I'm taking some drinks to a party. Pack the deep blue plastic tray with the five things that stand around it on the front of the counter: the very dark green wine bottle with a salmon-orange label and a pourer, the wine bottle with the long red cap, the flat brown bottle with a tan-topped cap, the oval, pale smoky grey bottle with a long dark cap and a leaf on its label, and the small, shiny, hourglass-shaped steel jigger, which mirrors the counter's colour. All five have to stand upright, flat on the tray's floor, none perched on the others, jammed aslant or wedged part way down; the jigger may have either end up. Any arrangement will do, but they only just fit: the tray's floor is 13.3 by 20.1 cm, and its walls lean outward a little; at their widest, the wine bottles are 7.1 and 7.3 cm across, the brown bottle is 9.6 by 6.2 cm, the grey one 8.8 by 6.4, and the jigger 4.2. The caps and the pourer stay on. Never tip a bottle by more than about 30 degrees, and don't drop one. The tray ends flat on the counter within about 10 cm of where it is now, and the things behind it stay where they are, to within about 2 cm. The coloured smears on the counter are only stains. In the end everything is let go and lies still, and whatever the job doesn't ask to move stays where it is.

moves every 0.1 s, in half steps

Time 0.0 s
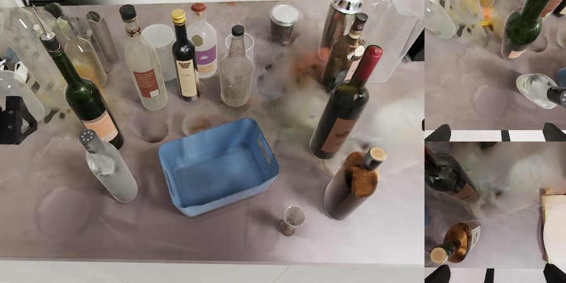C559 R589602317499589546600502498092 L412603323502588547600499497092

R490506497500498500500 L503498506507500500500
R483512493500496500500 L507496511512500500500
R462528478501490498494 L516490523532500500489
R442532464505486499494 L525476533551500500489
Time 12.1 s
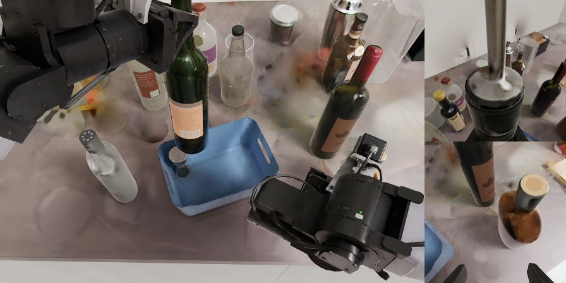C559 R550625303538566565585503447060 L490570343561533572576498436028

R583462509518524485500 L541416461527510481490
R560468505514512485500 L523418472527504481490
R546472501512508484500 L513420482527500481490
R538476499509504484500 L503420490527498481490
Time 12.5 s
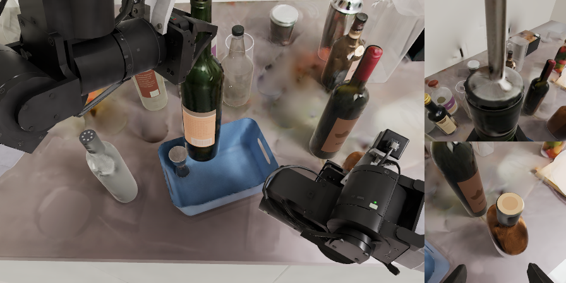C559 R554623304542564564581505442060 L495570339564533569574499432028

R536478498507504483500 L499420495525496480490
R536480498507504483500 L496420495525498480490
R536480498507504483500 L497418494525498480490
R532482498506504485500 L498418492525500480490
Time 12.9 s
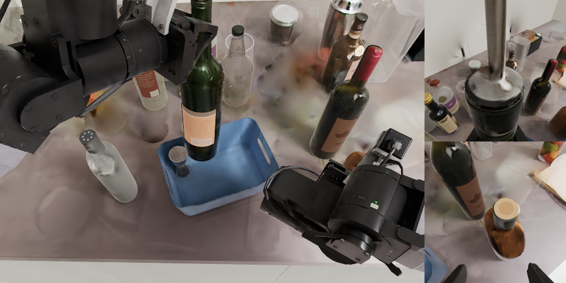C559 R556621304545561565581504441060 L495571340563533570574500433028

R527486497504502489500 L498418492525500480490
R518494497502502492500 L499418490525500480490
R510498499 L498420492525500480490
R504504498 L496422491524500479490
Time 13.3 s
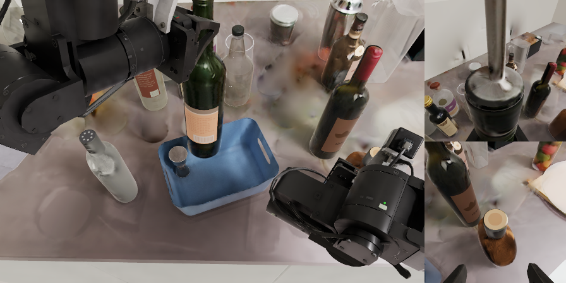C559 R559619304548558566580502440060 L496569340564531571574500433028

R498506499 L493430492522500483490
R498506499 L492440490518500485490
R497504501 L494452494514500487490
R497504501 L500466500511500490490
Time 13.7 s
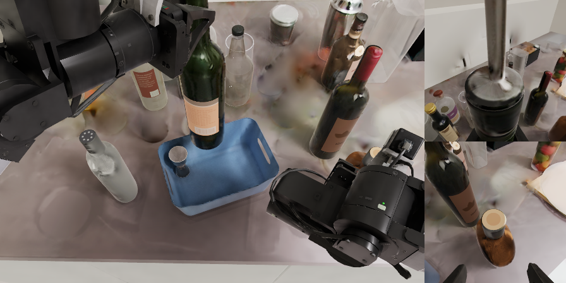C559 R559620303548558566580502440060 L494563338565524572574501433028

R496504500 L505476507510500492490
R496504500 L508482510508500493490
R497504501 L508482510508500493490
R497504501 L507478508508500493490
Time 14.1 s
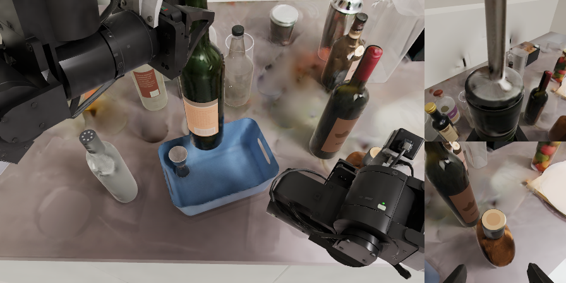C559 R559620303548558566580501440060 L494564338565525572574500433028

R497504501 L507474508510500492490
R497502501 L507474508510500492490
R496502500 L507474508510500492490
R497502501 L507474508510500492490
R497502501 L507474508510500492490
L507474508510500492490
L507474508510500492490
L507474508510500492490
R502504508 L504478509510500492490
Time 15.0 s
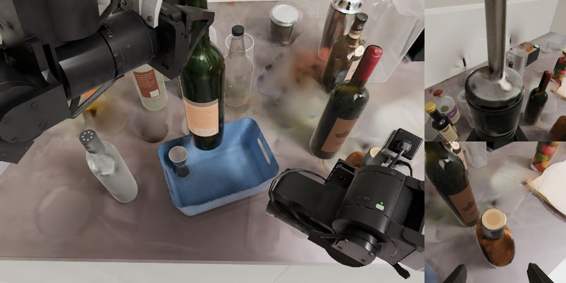C559 R559620304548558566580501440060 L494564338565525572574500433028

R507508516 L504484509510500492490
R521518535 L501496510511500493490
R530524552 L498508511512500491490
R532520560502494504500 L496520507514502492490
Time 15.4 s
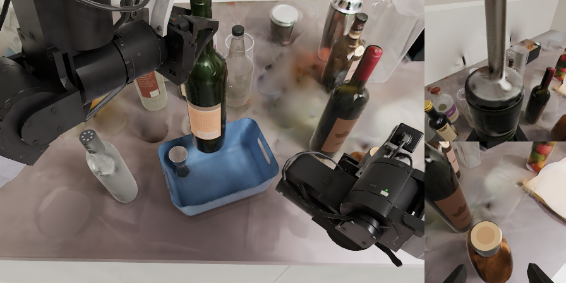C559 R565624308552558562577498437060 L496571340564527572575500433028

R523514564504490505500 L489518498516502488490
R507506555506486506500 L484508491520502486490
R499500546506486506500 L484498484526502483490
R492494530506488506490 L487492483527502481490
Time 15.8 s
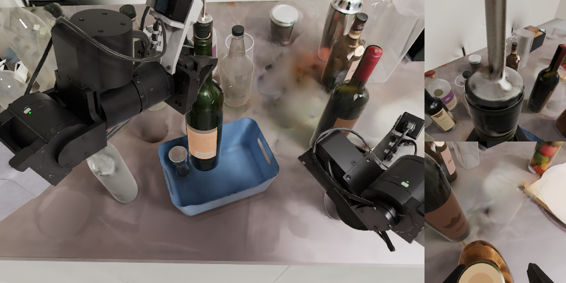C559 R569628314552559562579496438059 L495587340563531571575500434028

R488488521508492507490 L487494486527502481490
R487488514508494507483 L490496489526502483490
R492488509508496507488 L492498490523502484490
R493488508506496506460 L492494490523502484490
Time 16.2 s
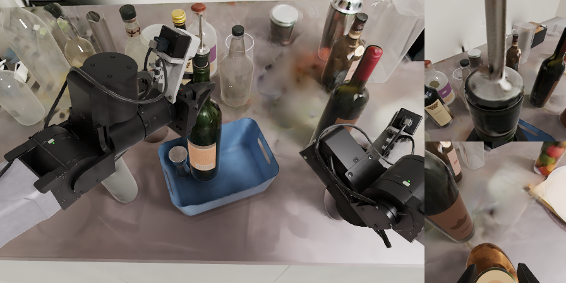C559 R568628316549559564580498440038 L494599339563530572575500434028

R497488505505498503460 L492488490523502484490
R499490502505498503466 L492476493523502484490
R499490502505500503466 L493466496523502484490
R501488503505500503466 L494462499522502485490
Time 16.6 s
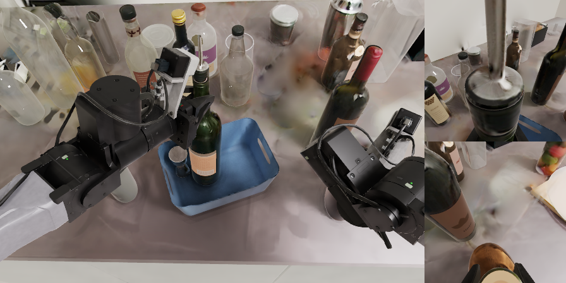C559 R568628316548559565581498441034 L493605339564527572575500434028

R501490503 L492470502519502488490
R495476509509500505490 L491474504515502490490
R492464514512502507490 L491480504513502494490
R487438518516500509490 L492486502512502495490
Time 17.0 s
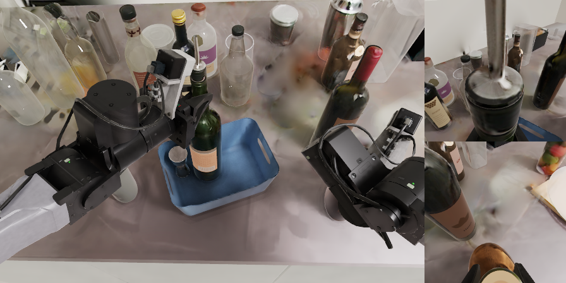C559 R568628316547560564581498442034 L492605340564523574576500435028

R484410523519500511490 L495492501510504494490
R481376524519492511490 L496496500509504496490
R484344528525486505490 L496500500508504498490
R479322527528470500490 L497500498506502497520
